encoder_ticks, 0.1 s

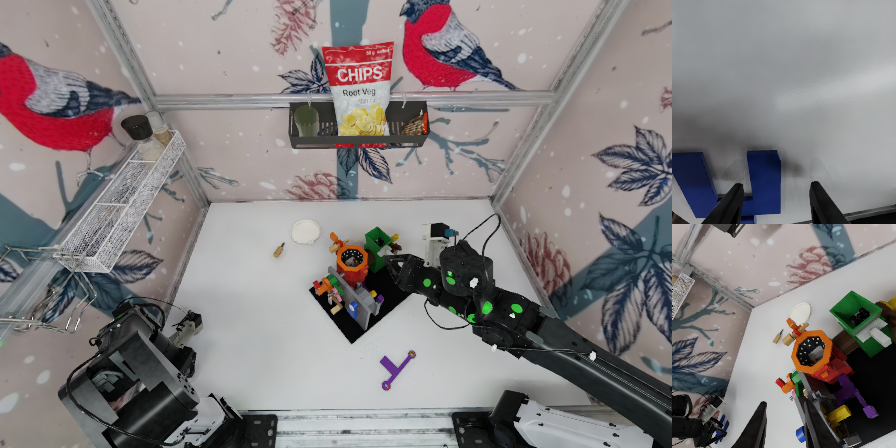R joints 44 63 55 -16 8 48, 284 -65 276, 73 54 -41, 17 -73 -66, 28. L joints 47 84 43 -53 -3 62, 131 459 23, -8 -2 -100, -26 -97 4, 46. Camera -51 62 798, 65 0 -76, -1 -100 -1
2550,2763,2679,1861,2136,2597,28,2582,2999,2541,1444,2018,2751,46

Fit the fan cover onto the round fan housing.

2551,2758,2680,1876,2135,2600,29,2585,3007,2516,1470,2015,2767,45
